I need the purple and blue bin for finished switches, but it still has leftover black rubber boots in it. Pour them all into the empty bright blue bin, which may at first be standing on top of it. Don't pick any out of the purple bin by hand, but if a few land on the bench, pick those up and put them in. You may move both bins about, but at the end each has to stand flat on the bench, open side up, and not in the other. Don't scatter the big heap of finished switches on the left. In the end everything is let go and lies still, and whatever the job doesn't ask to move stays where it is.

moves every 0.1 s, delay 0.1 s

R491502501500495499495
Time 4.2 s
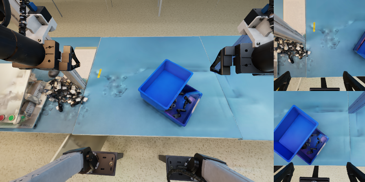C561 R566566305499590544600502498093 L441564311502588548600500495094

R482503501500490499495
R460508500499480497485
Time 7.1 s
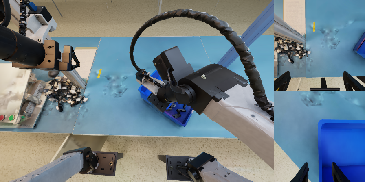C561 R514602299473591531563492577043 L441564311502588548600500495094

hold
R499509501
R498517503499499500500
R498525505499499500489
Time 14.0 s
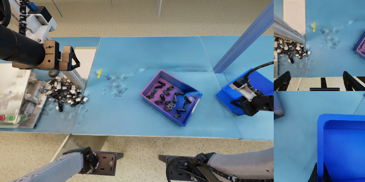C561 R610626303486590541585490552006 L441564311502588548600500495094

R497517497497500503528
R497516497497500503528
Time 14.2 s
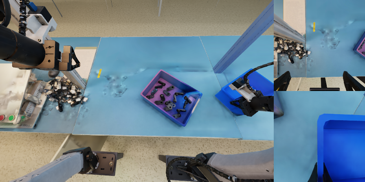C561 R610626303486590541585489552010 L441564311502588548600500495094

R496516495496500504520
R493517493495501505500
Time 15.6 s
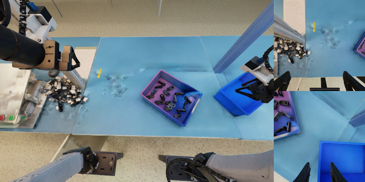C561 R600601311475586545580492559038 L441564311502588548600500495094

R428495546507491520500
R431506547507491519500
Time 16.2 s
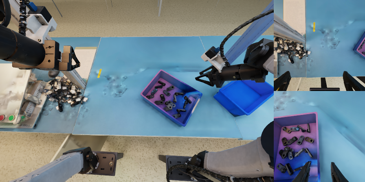C561 R565608328445572541566508575039 L441564311502588548600500495094

R476533520505499505500
R486524517505500503500
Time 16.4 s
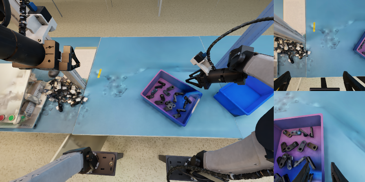C561 R559616331440570539563511576039 L441564311502588548600500495094

R494511514505501501500
R497503510504501501500
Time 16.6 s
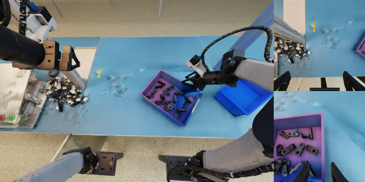C561 R557620332440568541563510577039 L441564311502588548600500495094

R497500506
R496500504
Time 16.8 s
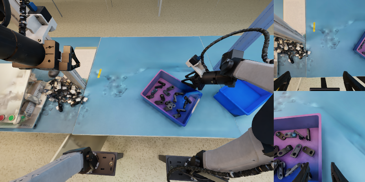C561 R557620334440568543564508577039 L441564311502588548600500495094

R496500502
R495501501
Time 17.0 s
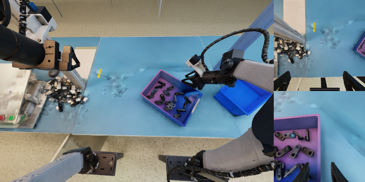C561 R557620334440567544564507577039 L441564311502588548600500495094

R496501500
R497501500
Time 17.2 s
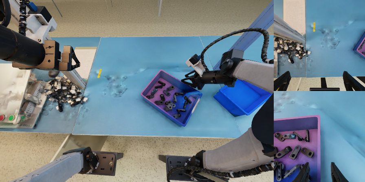C561 R557620335440567543564508577039 L441564311502588548600500495094

R499501500
hold
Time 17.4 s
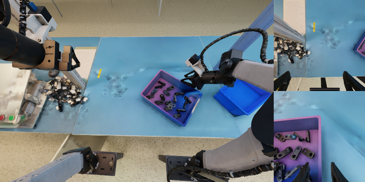C561 R556620334439567543564508576039 L441564311502588548600500495094

hold
hold
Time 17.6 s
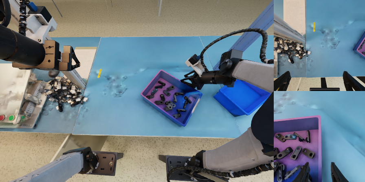C561 R556620334439567543564509576039 L441564311502588548600500495094

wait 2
R498507501
R496514502500501499500
R495521502500501499492
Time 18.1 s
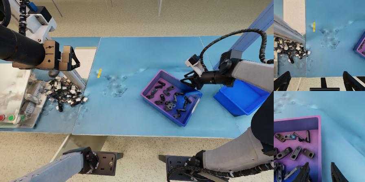C561 R556621335439567543564509576039 L441564311502588548600500495094

R495525503501501499492
R499521505502501498489
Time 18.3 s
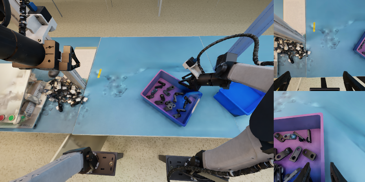C561 R554625334438567542564510577034 L441564311502588548600500495094

R501516506502501498493
R502510507502501497490
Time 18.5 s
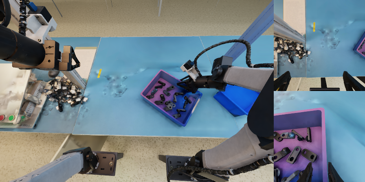C561 R553629334438566542563511577026 L441564311502588548600500495094

R503507506502501497493
R503505503501501498489
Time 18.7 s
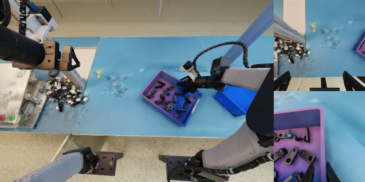C561 R553630335438566543563510577021 L441564311502588548600500495094

R503504502501501498492
R503503501
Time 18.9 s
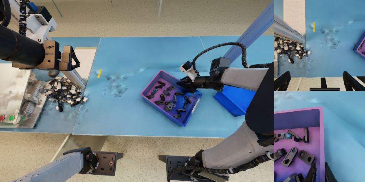C561 R553630335438566543563509577015 L441564311502588548600500495094

R503503500
R503502500
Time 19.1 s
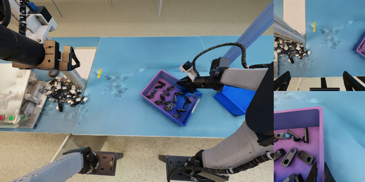C561 R553630335439566543564509577013 L441564311502588548600500495094

R503502500
R503502500499501498488
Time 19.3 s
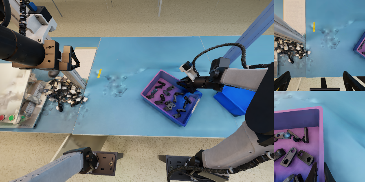C561 R553630335439566544564508577013 L441564311502588548600500495094

R503502500499501498488
R502502499499501499494
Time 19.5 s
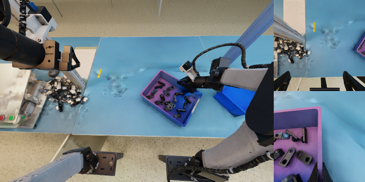C561 R553630336439566544564508577007 L441564311502588548600500495094

R502502499499501499494
R502502499499501499494
R503495499498502499494
R504489500497503499494
R518469501493512497494
R531450502488521495494
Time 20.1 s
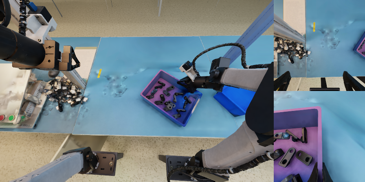C561 R553630336439566544564508576007 L441564311502588548600500495094

R545435499485531494494
R551425496485537496494
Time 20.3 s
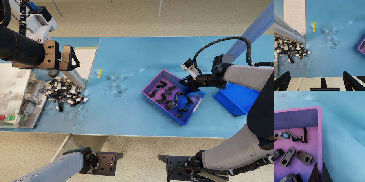C561 R557626336447573543571511570007 L441564311502588548600500495094

R550428488485540499494
R545436481484541502494
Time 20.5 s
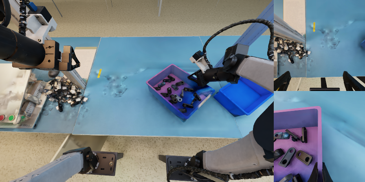C561 R566617336459578546583511554007 L441564311502588548600500495094

R538446474484542504494
R535451470484542506494
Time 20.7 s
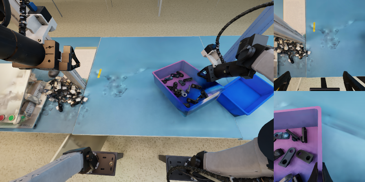C561 R574610333470583546592514536007 L441564311502588548600500495094

R532453467486543506494
R531453467489543506494
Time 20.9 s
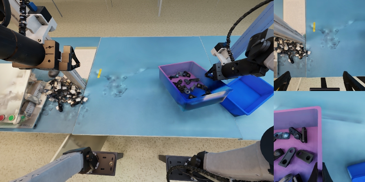C561 R580606329478588542597518514007 L441564311502588548600500495094

R526455467491541505494
R523457468493539505494
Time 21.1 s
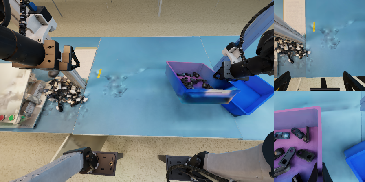C561 R585603323485592537598519491007 L441564311502588548600500495094

R516462475496531504494
R510466481499524503494
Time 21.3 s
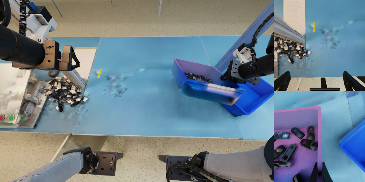C561 R589600318491594533594519472007 L441564311502588548600500495094

R504470490503515502494
R501472497506508501494
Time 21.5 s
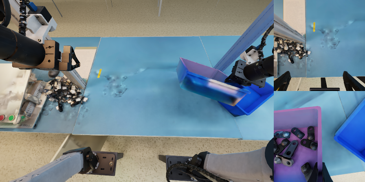C561 R591599315493596528590518460007 L441564311502588548600500495094

R500471503509504500494
R501470506510502499494
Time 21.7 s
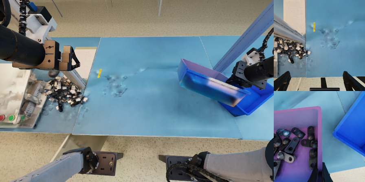C561 R591599313493596526588519456007 L441564311502588548600500495094

R501470507511501498494
R502471507511501498494
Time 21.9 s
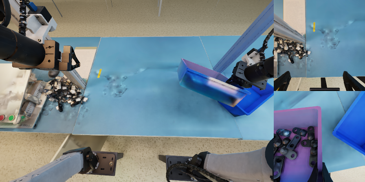C561 R591598313493596526588519456007 L441564311502588548600500495094

R501475507510501498494
R499483506508500500494
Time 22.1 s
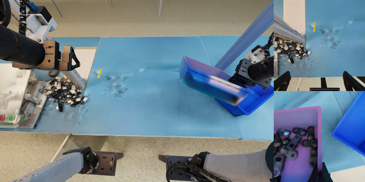C561 R592595313495595530588518456007 L441564311502588548600500495094

R497493506504499501494
R498500505
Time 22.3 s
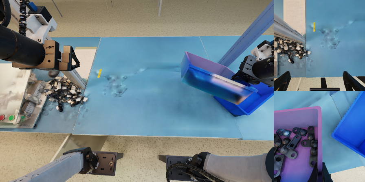C561 R591591314496594534588519456007 L441564311502588548600500495094

R499502504
R500502503
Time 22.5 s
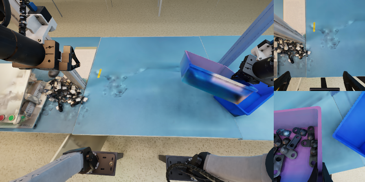C561 R591591314495594534588520456007 L441564311502588548600500495094

R500502503
R501503502
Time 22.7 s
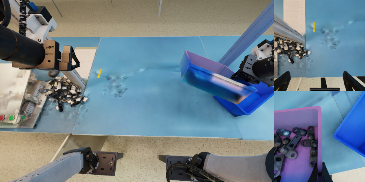C561 R591591314495594535588521457007 L441564311502588548600500495094

R501503502
R501503501
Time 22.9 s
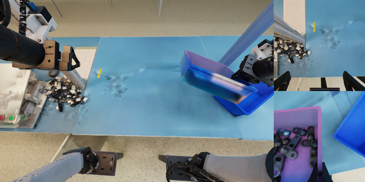C561 R591591314495594535588521457007 L441564311502588548600500495094

R501503501
R501503500
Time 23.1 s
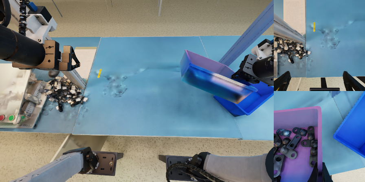C561 R591591315495593535588521457007 L441564311502588548600500495094

R500502500
hold
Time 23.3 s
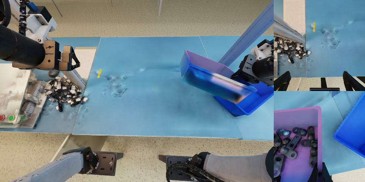C561 R591591315495594535588521457007 L441564311502588548600500495094

hold
hold
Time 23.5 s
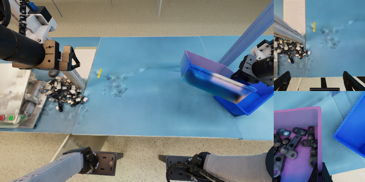C561 R591591315495594535588521457007 L441564311502588548600500495094

R504500495498507502494
R507499490496514503494
R510498480492525505494
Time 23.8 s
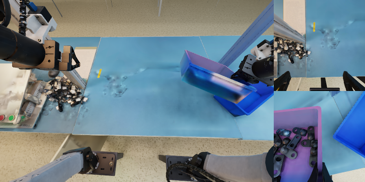C561 R591591315495594535587521455007 L441564311502588548600500495094

R514497470488534507494
R516497463485540508494
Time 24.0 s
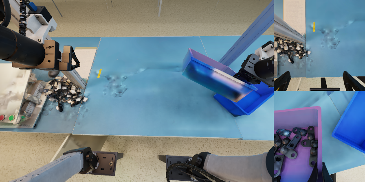C561 R593590313496594533581523445007 L441564311502588548600500495094

R516497460484543508494
R513499460484544509494
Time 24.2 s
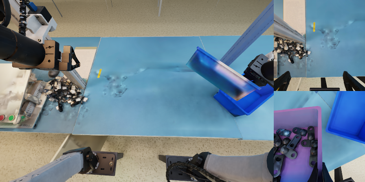C561 R595589309497596529568523430007 L441564311502588548600500495094

R511500460483544510494
R509501464485543511494
